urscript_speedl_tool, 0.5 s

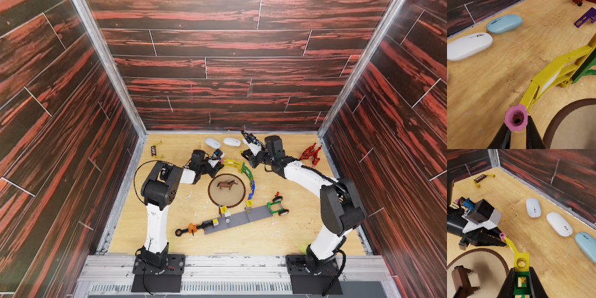R 104 728 547, -65 51 57, 66 0 75, 17. L -13 866 574, 70 50 51, 59 0 -81, 14. Camera 911, 0 78 62, 100 0 0

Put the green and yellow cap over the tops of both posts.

speedl(in_tool([-0.053, 0.006, 0.034, 0.01, 0.10, 0.01]), a=5) # right
rq_move(252) # right
speedl(in_tool([0.000, 0.000, 0.000, 0.00, 0.00, 0.00]), a=5) # left
rq_move(255) # left
